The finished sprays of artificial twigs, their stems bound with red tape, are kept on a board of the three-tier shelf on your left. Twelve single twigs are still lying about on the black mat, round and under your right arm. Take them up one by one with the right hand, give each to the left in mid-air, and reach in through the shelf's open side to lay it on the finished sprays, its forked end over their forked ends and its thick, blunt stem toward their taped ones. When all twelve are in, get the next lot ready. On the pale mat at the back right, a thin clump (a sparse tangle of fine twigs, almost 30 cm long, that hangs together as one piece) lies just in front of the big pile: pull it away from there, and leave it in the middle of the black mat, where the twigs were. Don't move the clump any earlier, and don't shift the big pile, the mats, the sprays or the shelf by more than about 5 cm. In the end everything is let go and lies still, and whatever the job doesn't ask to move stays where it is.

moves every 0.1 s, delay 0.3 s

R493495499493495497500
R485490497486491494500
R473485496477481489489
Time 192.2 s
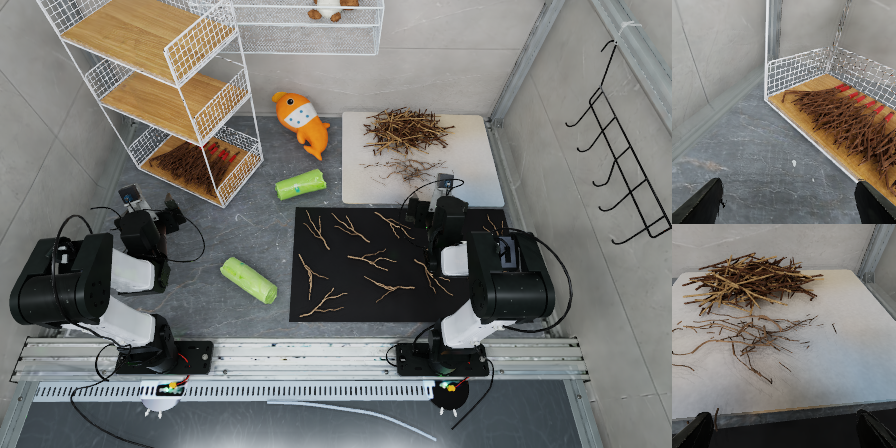C559 R563703389510539592599499490088 L387699381465526590593494537088

R462486494470473487489
R456508486462465485486
R453529476456459485492
R452545470456455488489
R451550467459452492493
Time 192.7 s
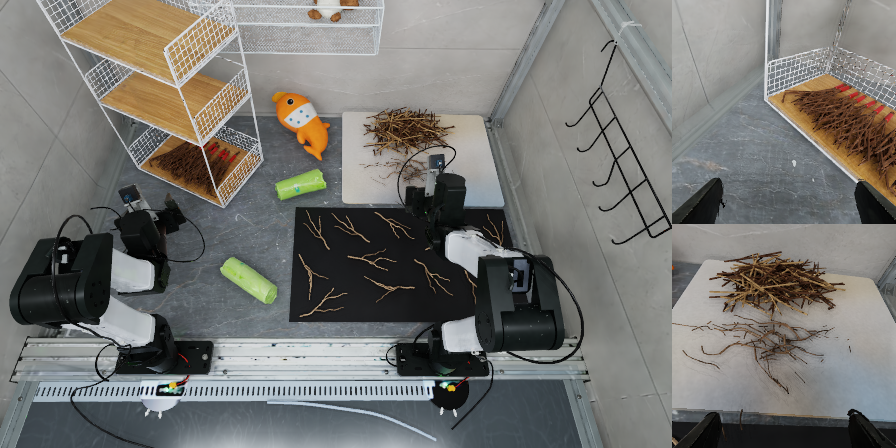C559 R553692393495558581598487516072 L387699381465526590593494537088

R457544468467456497492
R462534472475460500495
R474519479485472502500
R482507485492482502500
R488500489496490502500
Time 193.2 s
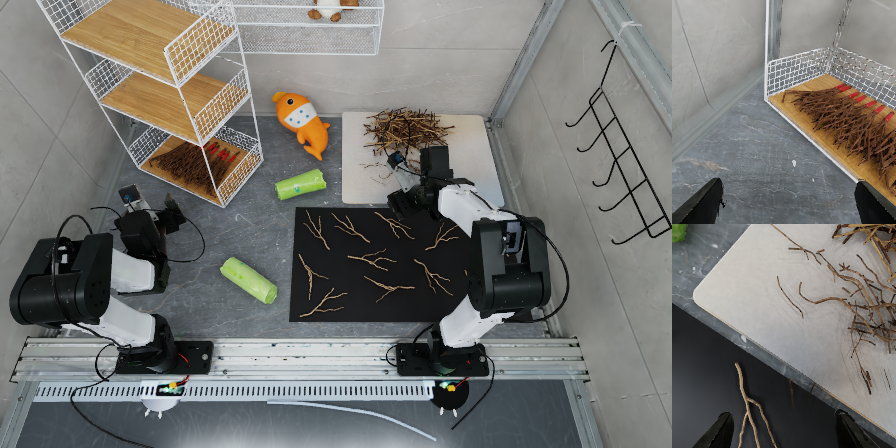C559 R540707387472585544579495561060 L387699381465526590593494537088

R491497494498494502500
R492496497499496502500
R493496498499497502500
R494497499499497502500
R496498499
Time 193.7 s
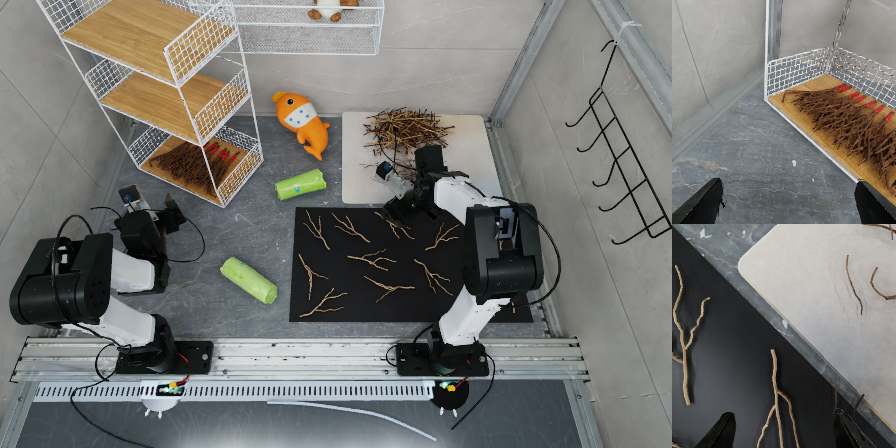C559 R537709384466588534570500571060 L387699381465526590593494537088

hold
R500502499
R501502499
hold
hold
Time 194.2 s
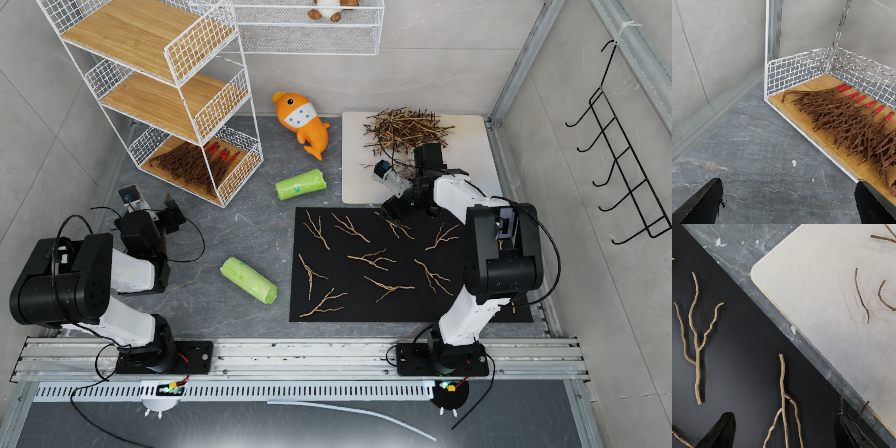C559 R535708384464587533568501573060 L387699381465526590593494537088

hold
R499505502495502495493
R497509504491503491493
R494519506484505483485
R496527504479508477488
R501533500480509477489
R507535494482509480495
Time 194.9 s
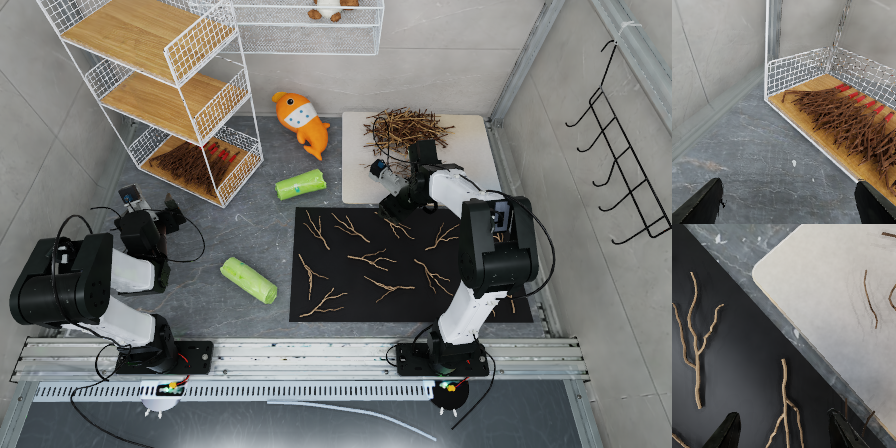C559 R531711387470592524568502574045 L387699381465526590593494537088

R513528490488508486500
R513519493493507490500
R510512496498505493500
R508511498499504495500
R506510498499503496500
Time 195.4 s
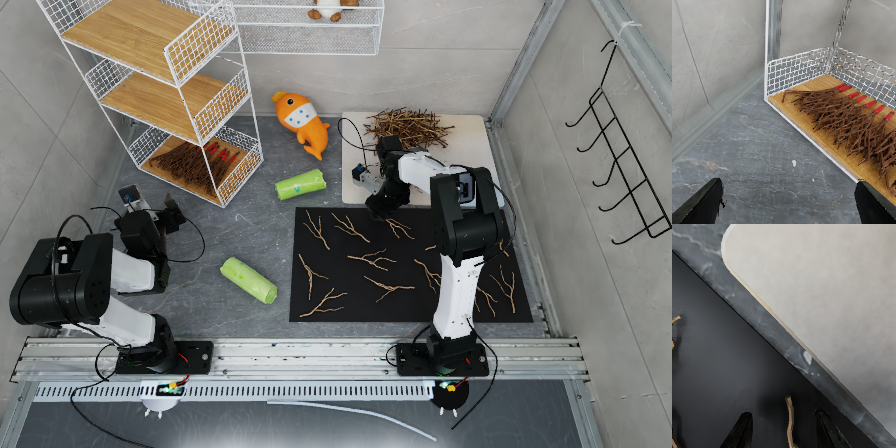C559 R530722387487599509571503570038 L387699381465526590593494537088

R506510497499502496500
R506510497499502496500
R506510497499502496500
R506510497499502497500
R506510496499502497500
R506510496498502497500
R505509496498502497500
R505509496498502498500
R505509496498502498500
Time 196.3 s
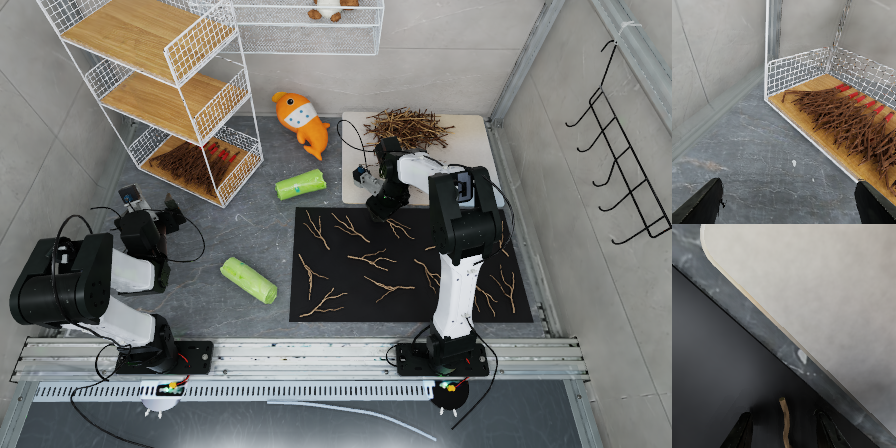C559 R531722387488599510572502569038 L387699381465526590593494537088

R504509496
R505509496
R505509496
R505505496498501498472
R504502496498501498472
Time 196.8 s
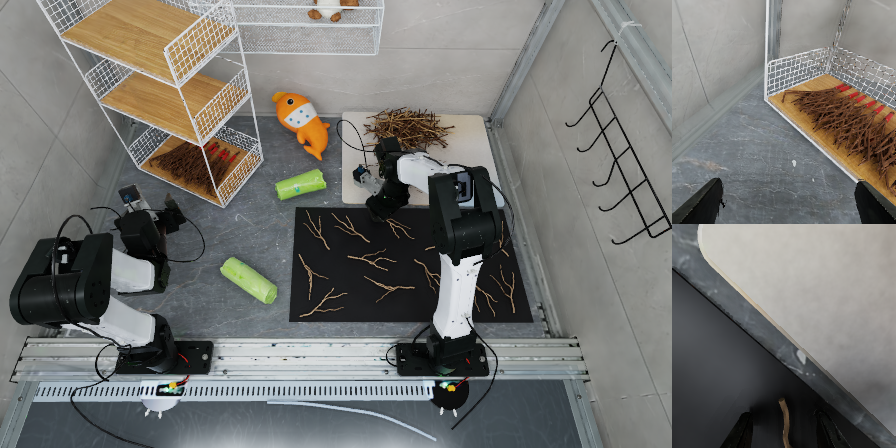C559 R531722387488599510573502568038 L387699381465526590593494537088

R504502494498501498474
R504502494497500498489
R504502494497500498495
R504502494497500498495
R504502494497500498495
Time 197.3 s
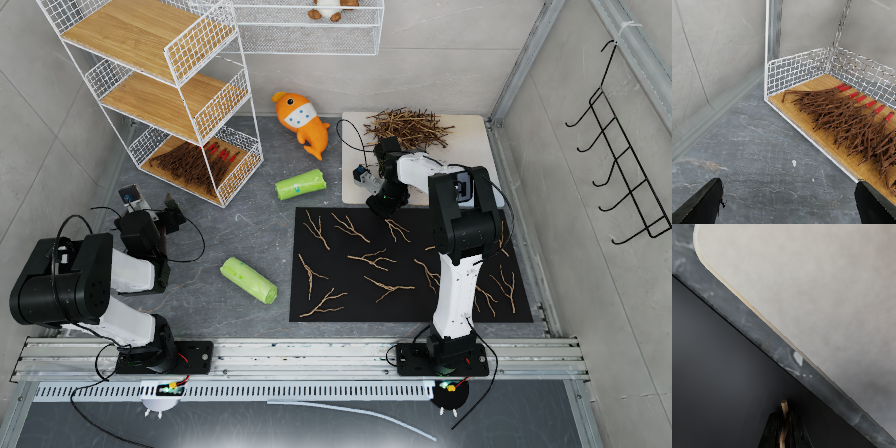C559 R531722388489599511573501568005 L387699381465526590593494537088

R504502494
R504502495
R503488495498502499495
R502475495498503499495
R492455493498514501495 L510496495494506502493
R480436495500524503495 L520493491489512504493
R465432496503537506495 L539486482483525508484
R458434493504547508495 L556488476476535510487
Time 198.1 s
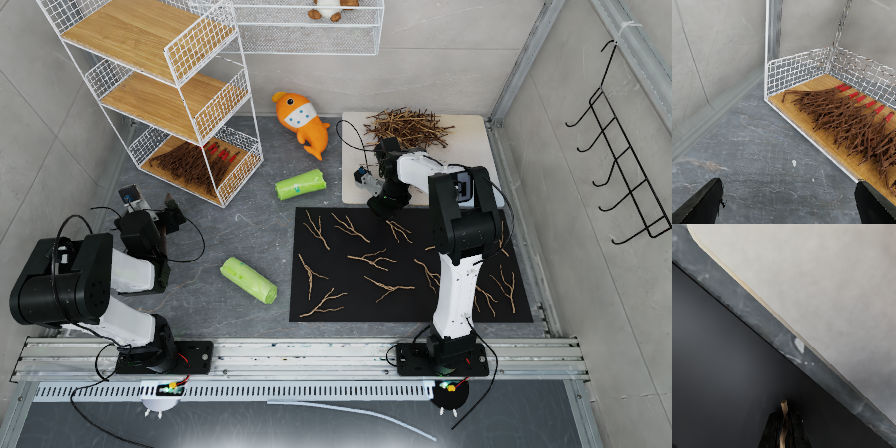C559 R532721385493600505575502566005 L387699380466528590593494537086

R458448489503554509495 L571498468473544512480
R460459489502558510495 L580508461472549513487
R460465490502560511495 L584520454475550513482
R459465493504561511495 L585520452481550512489
R458463496505562512495 L584513452490546510485
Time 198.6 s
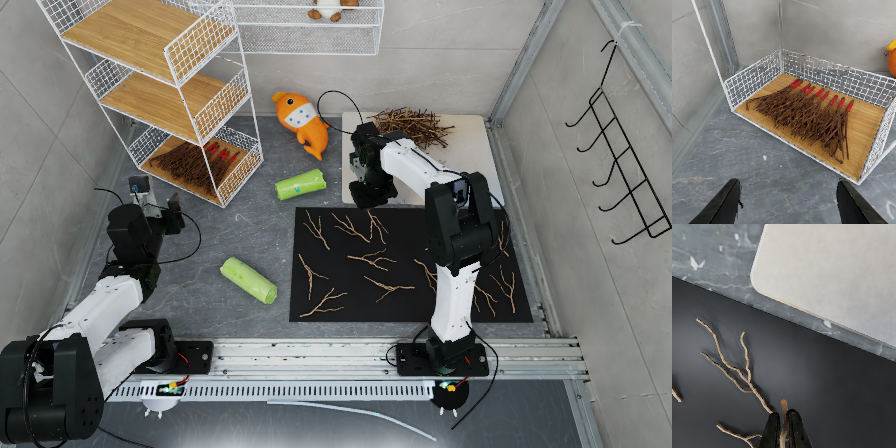C559 R517706381494600508597504523005 L405685374496535594600509501057

R457463497506562513495 L582505454498543507490
R459465497505562514495 L578500457504537504487
R460468496504561513495 L573501460508531502492
R466472497504553512495 L558503467508522501492
R472477499503545511495 L543500479509514500500
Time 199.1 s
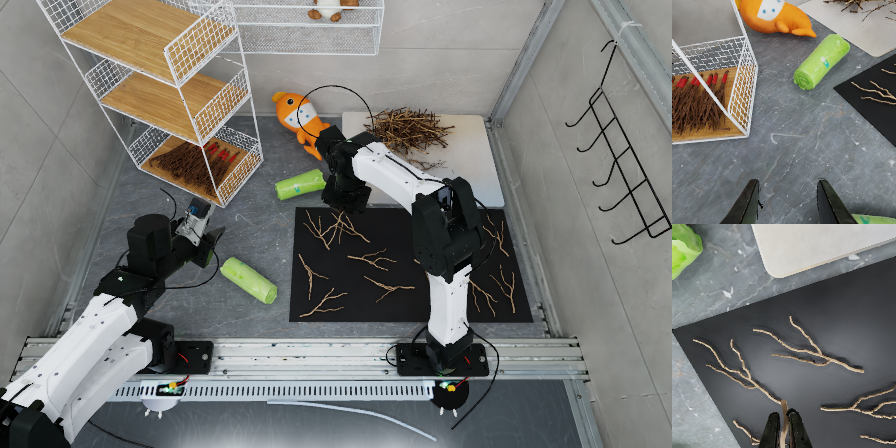C559 R501700376494599512589511456005 L439688356545547576580518442034

R485484501502531508495 L521493495508504498500
R493486504503520505495 L508490504507499497500
R497486506504511504495 L501490506505497496500
R496485506504506504495 L500491505504497497500
R495485506504503504495 L500493504503498497500
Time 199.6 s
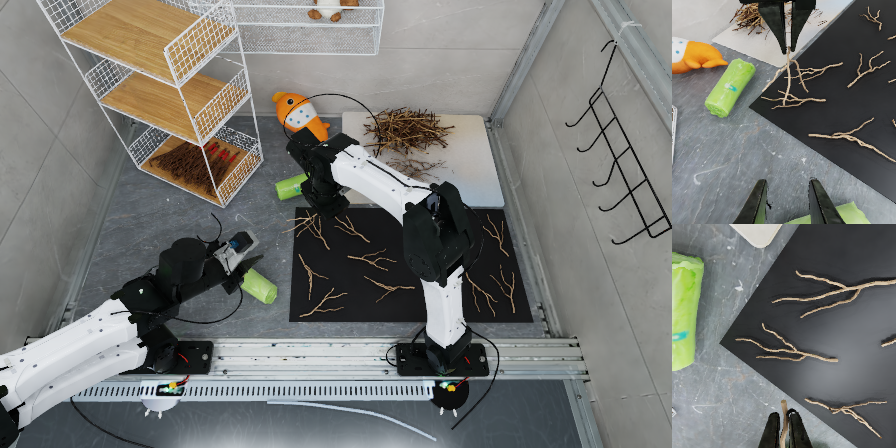C559 R492696373494598516557517419005 L457691345562544565561525425027

R495485505504502503495 L500494503502498497500
R496487505504501503495 L501495502
R497490503503500502495 L501497501
R499493501 L501498500
R499493500
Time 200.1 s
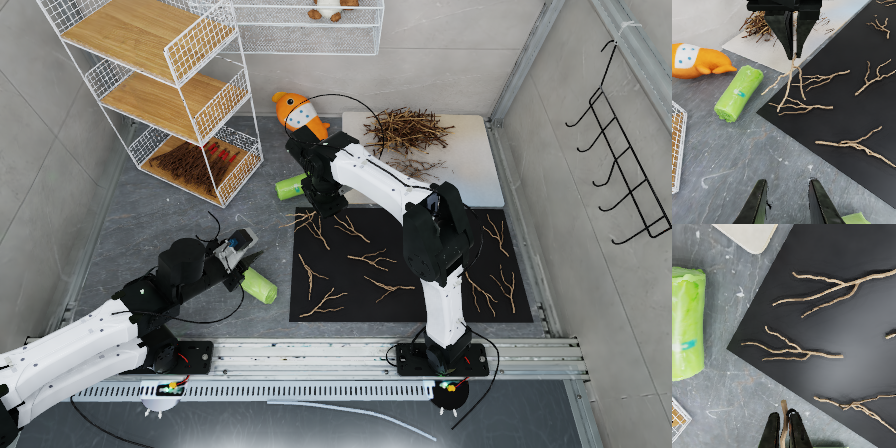C559 R491694375493598518553519417005 L457689346561541568564525427027

R499494500
R499494500
R500495500
R500497500
hold
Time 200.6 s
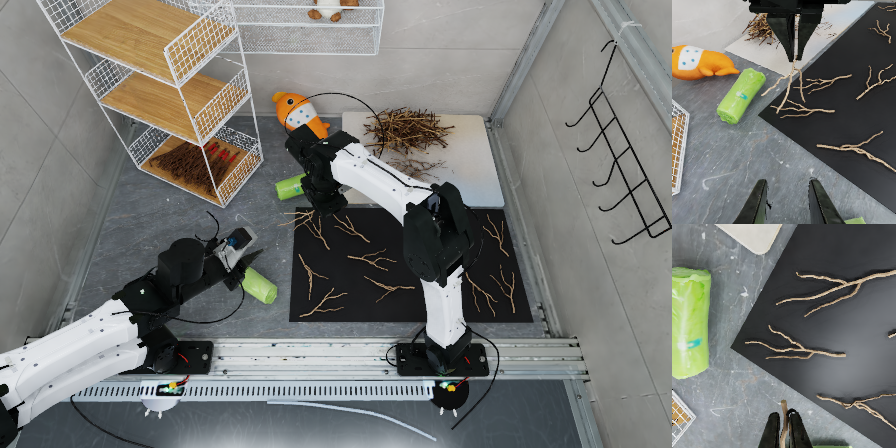C559 R491693374492598519553520417005 L457689346561540568564525427027

hold
hold
L506501511498507502500
L513502523496514503500
L526500536496521502500
L542489541499528498500
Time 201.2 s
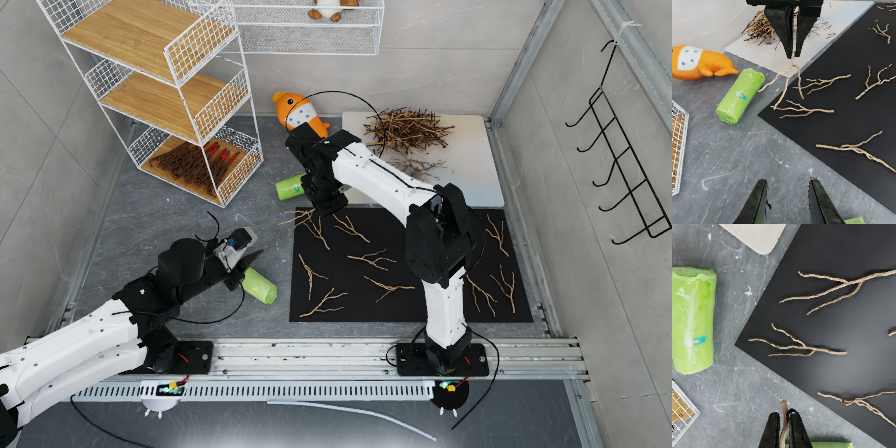C559 R491692374492598520553521418005 L458689346562541567564524427027

L548479532504526494500
L544476523507521493500
L529476511508514493500
L517482505506509495500
L510487501504506497500
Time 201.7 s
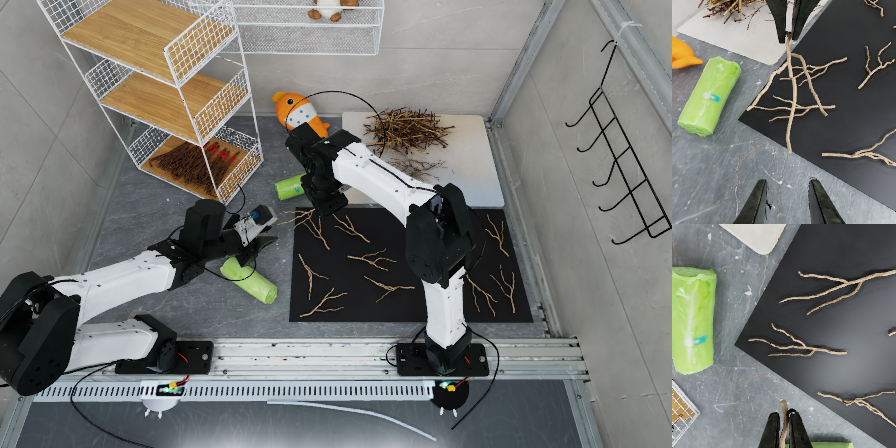C559 R491692374492598520553521418005 L468695361571551549546518413027

L508489501503505498500
L507490501503504498500
L507490502503504498500
L506492502502503498500
L504495501
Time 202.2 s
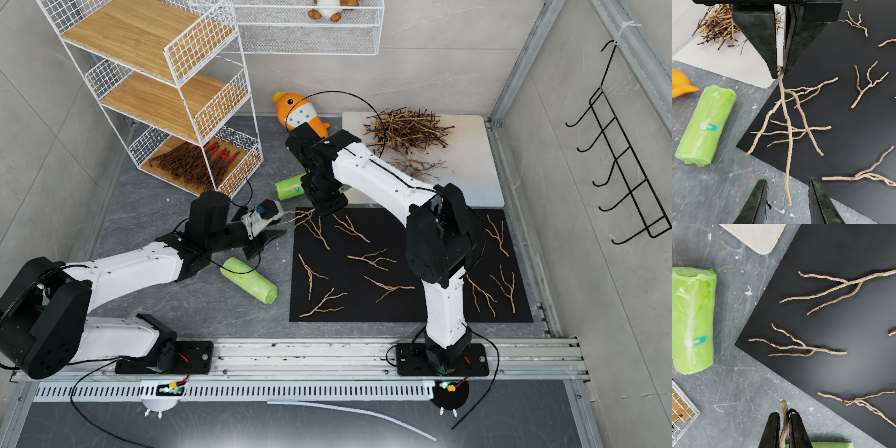C559 R491692374492598520553521418005 L470693361574548547544519412027

L502499500
hold
hold
hold
hold
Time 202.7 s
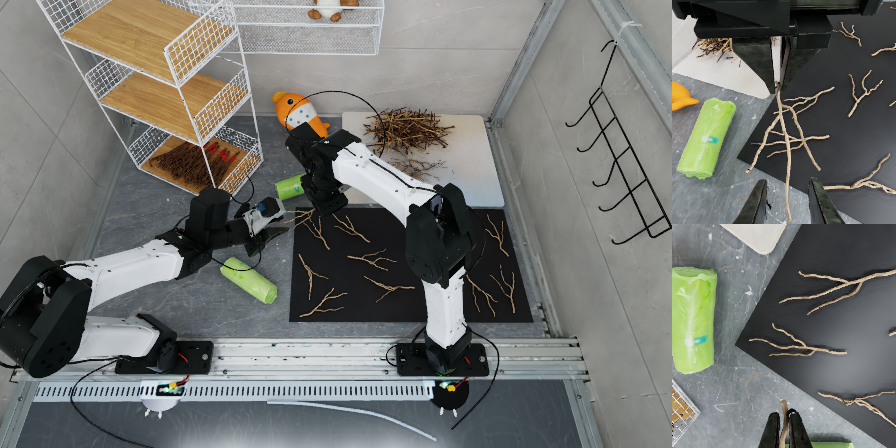C559 R491692375491598520553521418005 L471691362576546546541520411027

hold
L499500500500500501482
L499500500500500501482
L499500500500500500491
hold
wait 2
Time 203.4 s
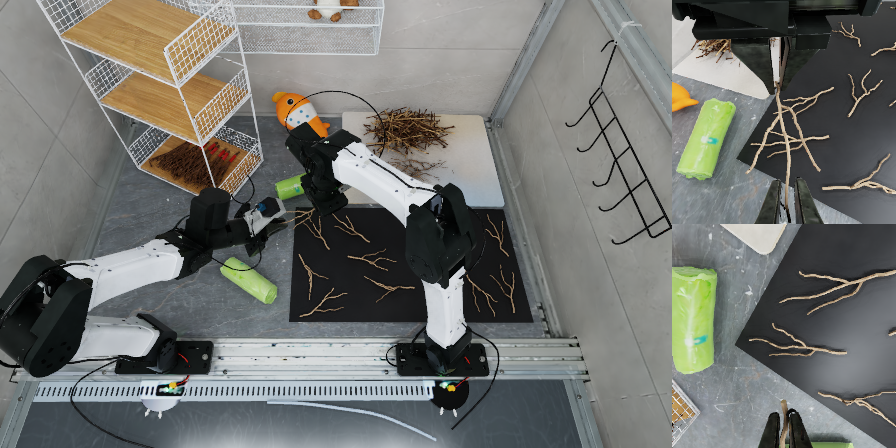C559 R491692375491598520553521418005 L471691362576546546541521411009

L499501500499500500492
L499501500499500500492
hold
hold
hold
hold
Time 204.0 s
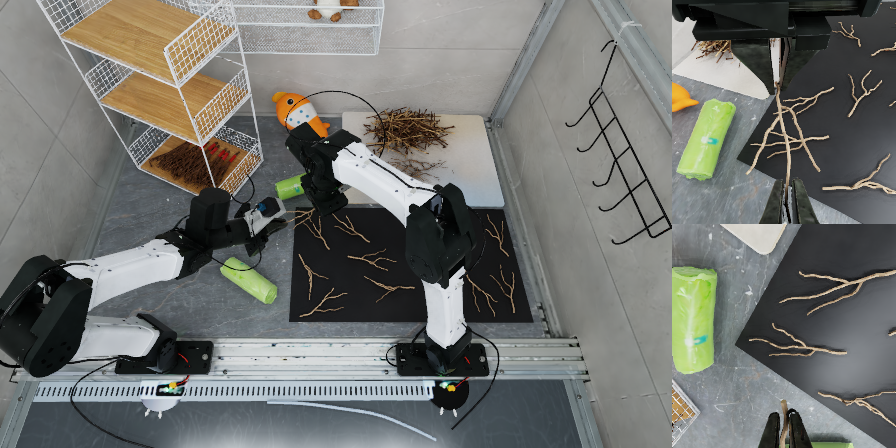C559 R491692374492598520553521418005 L471691362576546546541521411005

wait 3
R500501500500500500523
R500501500500500500523
R500501500500500500518
hold
L500499502
L500499502
R506492500501496500500 L500499502
R513483500502492499500 L500499502
